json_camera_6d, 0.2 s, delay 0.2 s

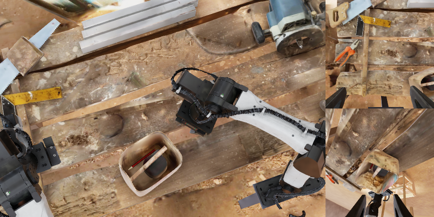R 64 48 1126, -32 37 87, 86 51 10, 40. L -325 108 1000, -16 -18 97, 94 -33 10, 94. Camera 1299, 0 -30 -95
{"right": {"position": [0.064, 0.048, 1.126], "rotation": [0.405, -0.777, 0.482, 0.856, 0.508, 0.098], "gripper": 0.040}, "left": {"position": [-0.325, 0.108, 1.000], "rotation": [-0.300, -0.927, -0.223, 0.940, -0.327, 0.097], "gripper": 0.094}}

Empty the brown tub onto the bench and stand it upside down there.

{"right": {"position": [0.037, 0.114, 1.134], "rotation": [0.528, -0.653, 0.543, 0.811, 0.576, -0.097], "gripper": 0.040}, "left": {"position": [-0.325, 0.108, 1.000], "rotation": [-0.300, -0.927, -0.223, 0.940, -0.327, 0.097], "gripper": 0.094}}
